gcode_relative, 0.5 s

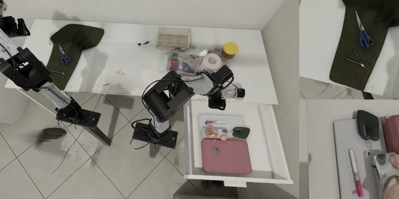R 200 -478 89, -1 -61 -79, -100 -7 6, 37. L 195 439 319, 40 18 -90, 41 -91 0, 95. Camera -199 -221 877, 40 10 -91, 24 -97 0

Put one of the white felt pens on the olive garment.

T1 G91 G1 X-7.9 Y-4.8 Z-70.9 A-0.1 B0.2 C-2.0 S36.6
